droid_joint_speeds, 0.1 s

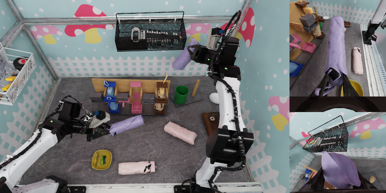R joints -11 100 109 -25 -34 16, 518 -299 409, 88 40 -24, 29 -87 -40, 56. L joints -19 68 50 -35 47 41, 233 95 184, 15 -82 -55, -97 -22 5, 29. Camera -116 -70 882, 61 0 -79, -1 -100 0

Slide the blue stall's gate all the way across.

[-0.25, 0.57, 0.71, -0.36, -0.05, -0.81, 0.82, 0.00, 0.00, 0.00, 0.00, -0.02, 0.01, 1.00]
